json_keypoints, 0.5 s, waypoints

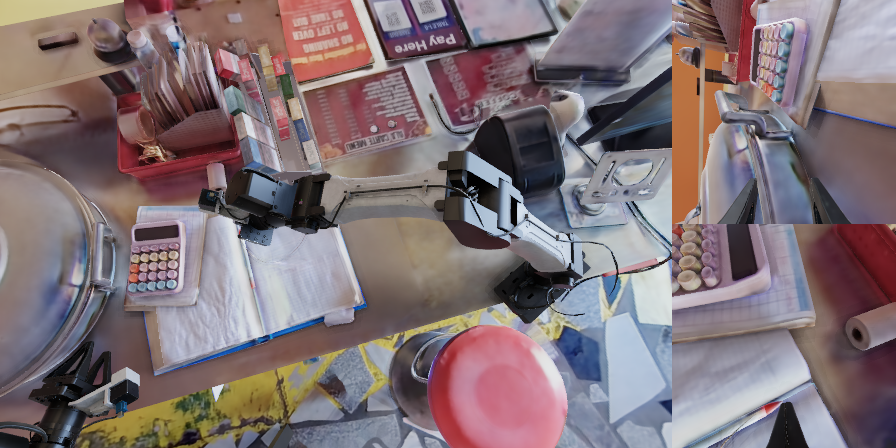R 460 27 200, 50 47 -73, 69 -72 1, 0. L 396 359 234, 70 -55 -45, -51 6 -86, 39. Camera 154 4 910, 24 -18 -95, -62 -79 -1
{"right": {"points": [400.7, -29.3, 286.9, 453.5, 34.6, 199.5, 467.3, 20.2, 199.7]}, "left": {"points": [312.0, 425.0, 288.9, 381.5, 361.2, 209.0, 411.4, 357.4, 260.0]}}

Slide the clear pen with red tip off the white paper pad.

{"right": {"points": [385.3, -19.7, 259.9, 434.6, 42.9, 169.6, 448.6, 28.7, 169.6]}, "left": {"points": [311.8, 424.4, 289.4, 381.3, 360.6, 209.4, 411.3, 356.7, 260.9]}}
